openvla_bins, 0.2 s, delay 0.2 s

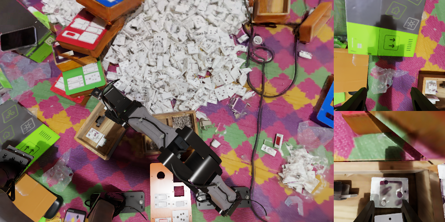R -218 -15 771, -50 -8 86, 51 -83 22, 40. L -440 158 545, -36 4 93, 47 -85 22, 65. Camera 769, 0 -25 -97

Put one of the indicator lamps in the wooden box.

132 126 104 123 131 131 109 128 128 128 128 128 128 179
